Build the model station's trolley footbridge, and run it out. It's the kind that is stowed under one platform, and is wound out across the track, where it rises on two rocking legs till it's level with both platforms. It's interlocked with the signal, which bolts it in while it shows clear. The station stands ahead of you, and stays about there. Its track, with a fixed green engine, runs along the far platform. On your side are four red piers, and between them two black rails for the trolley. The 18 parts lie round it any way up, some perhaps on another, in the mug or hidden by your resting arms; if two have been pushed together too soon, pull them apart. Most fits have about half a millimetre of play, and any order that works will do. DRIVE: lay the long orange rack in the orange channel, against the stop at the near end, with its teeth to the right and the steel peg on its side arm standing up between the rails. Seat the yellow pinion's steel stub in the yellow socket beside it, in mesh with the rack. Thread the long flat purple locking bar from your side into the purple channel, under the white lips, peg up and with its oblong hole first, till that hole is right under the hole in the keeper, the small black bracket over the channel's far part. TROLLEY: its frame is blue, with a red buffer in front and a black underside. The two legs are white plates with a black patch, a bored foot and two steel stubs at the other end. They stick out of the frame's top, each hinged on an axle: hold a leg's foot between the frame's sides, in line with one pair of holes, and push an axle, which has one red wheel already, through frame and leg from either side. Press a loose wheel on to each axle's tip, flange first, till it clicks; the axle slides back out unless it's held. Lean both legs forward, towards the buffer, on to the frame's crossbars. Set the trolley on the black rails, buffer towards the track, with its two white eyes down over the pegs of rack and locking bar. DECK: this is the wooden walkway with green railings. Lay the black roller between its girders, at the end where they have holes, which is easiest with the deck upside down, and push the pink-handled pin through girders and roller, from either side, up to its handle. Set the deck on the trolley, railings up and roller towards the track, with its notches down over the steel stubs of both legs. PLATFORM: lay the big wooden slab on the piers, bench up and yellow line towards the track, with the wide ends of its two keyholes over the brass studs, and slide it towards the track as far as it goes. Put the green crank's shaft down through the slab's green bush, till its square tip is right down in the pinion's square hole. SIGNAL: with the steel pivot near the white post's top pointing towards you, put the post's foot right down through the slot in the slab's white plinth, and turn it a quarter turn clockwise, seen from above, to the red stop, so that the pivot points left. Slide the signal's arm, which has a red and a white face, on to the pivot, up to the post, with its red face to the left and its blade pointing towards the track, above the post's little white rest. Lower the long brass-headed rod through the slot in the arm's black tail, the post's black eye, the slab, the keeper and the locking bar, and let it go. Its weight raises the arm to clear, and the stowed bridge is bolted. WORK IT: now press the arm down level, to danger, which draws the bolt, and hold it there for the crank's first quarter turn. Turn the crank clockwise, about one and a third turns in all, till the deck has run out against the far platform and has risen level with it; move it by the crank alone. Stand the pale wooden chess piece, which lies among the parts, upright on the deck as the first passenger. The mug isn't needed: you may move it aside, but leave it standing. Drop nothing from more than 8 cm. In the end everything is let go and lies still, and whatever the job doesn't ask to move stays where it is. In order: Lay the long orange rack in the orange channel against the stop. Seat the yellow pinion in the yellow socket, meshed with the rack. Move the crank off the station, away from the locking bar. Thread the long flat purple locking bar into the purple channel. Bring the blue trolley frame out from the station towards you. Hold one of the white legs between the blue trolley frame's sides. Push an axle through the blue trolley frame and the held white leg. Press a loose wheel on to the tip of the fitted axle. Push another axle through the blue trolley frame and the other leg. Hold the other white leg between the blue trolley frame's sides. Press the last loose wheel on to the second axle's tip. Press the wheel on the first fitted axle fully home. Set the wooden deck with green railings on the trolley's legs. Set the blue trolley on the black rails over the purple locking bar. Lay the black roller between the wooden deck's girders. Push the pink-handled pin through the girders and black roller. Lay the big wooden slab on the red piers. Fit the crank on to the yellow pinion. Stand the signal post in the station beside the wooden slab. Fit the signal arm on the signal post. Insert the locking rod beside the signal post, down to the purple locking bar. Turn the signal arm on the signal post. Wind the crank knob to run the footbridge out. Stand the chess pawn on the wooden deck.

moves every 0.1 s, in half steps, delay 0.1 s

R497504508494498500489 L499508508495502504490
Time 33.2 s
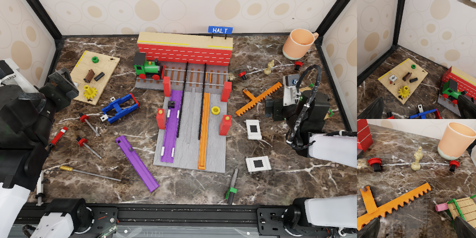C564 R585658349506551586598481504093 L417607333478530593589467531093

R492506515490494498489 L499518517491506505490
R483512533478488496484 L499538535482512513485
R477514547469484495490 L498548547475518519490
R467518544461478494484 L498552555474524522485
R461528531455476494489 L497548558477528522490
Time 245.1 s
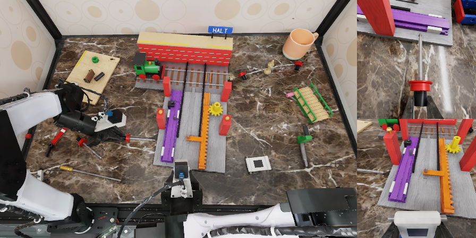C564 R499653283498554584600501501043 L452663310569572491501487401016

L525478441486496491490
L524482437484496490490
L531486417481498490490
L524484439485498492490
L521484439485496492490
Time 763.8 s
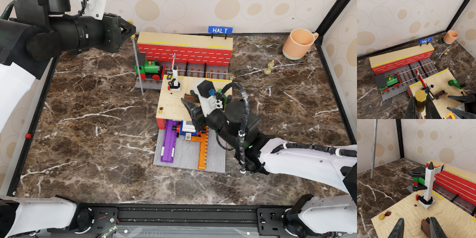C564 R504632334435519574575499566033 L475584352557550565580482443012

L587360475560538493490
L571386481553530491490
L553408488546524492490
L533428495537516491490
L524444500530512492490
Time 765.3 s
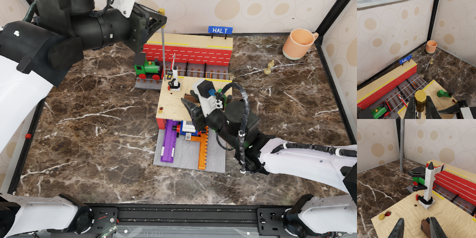C564 R504632334435519574575499566033 L490577349570538561568494427012

L504444502523504493490
L503446500522504492490
L503446500522504492490
L504446499522504492490
L504446499522504492490
L503446500522504492490
L503446500522504492490
L503446500522504492490
L504446499522504492490
L503446500522504492490
L504450499520502493490
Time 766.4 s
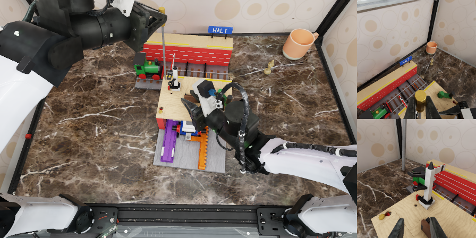C564 R504632334435519574575499566033 L490576349570536562568495427012

L503452497519502494490
L503454497519504494490
L502454499519502494490
L502454499518502493490
L502454499518502493490
L502454499518502493490
L502454499518502493490
L502454499518502493490
L500458497516502494490
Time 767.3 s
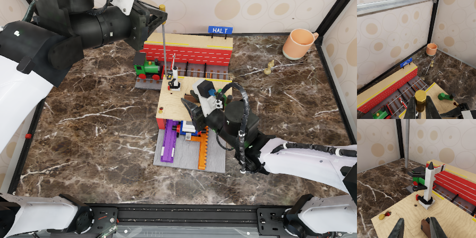C564 R504632334435519574575499566033 L491574349570533563567496426012

L500466494513502497490
L499474493509502498490
L499480493506502498490
L500482494
L500482494
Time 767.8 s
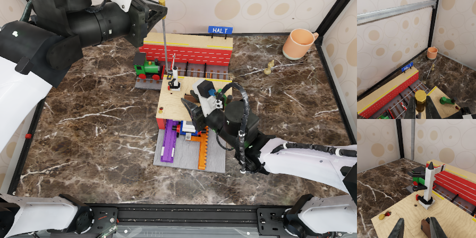C564 R504632334435519574575499566033 L491572350571531564567498426012

L499482493
L500484494
L499488490507502496490
L499492487509500495490
L500498484510500496490
L500502484510500496490
L499504493507498496490
L499506498506498498490
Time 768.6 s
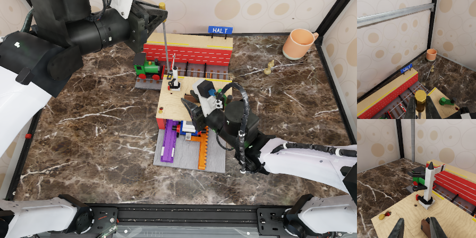C564 R504632334435519574575499566033 L491573347572527564567499425012

L498506501
L498510501
L499506498
hold
L499494498
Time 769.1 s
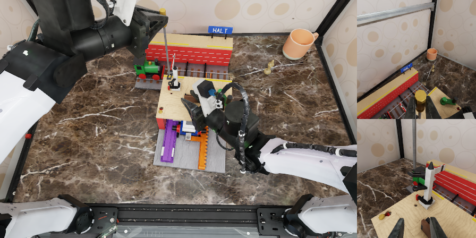C564 R504632334435519574575499566033 L491576348572526564567500426012

L497494497
L497496497
hold
hold
hold
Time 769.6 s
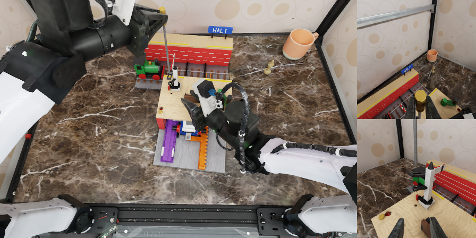C564 R504632334435519574575499566033 L491575347572525565567500426012

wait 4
L501506502
L501512502
L501512502
L501512502
L501510502
